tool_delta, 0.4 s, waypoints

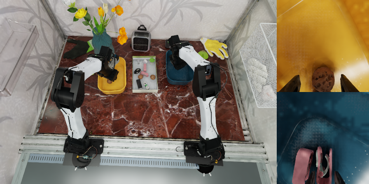R 255 864 635, 23 93 29, 47 16 -87, 28. L -158 858 545, 13 95 27, 89 0 -45, 55. Camera 891, 1 89 45, 100 -1 0

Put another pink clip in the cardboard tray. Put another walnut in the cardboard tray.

R497501503501498498499 L496503509500497500501
